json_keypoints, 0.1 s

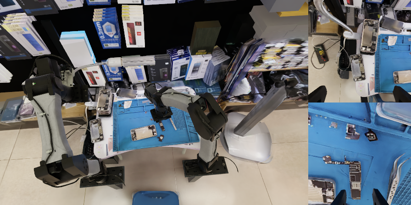R 263 -63 42, 3 0 -100, 26 -96 1, 38. L 277 296 303, 44 -1 -90, 2 -100 3, 92. Camera -151 -7 920, 51 -3 -86, -9 -100 -2
{"right": {"points": [258.9, -62.5, 161.7, 254.9, -35.1, 41.4, 270.2, -90.7, 42.1]}, "left": {"points": [224.9, 297.4, 410.5, 278.5, 239.7, 304.0, 275.9, 351.7, 301.1]}}

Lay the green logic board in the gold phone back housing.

{"right": {"points": [255.3, -62.2, 158.1, 247.1, -36.0, 37.8, 262.1, -90.7, 38.3]}}
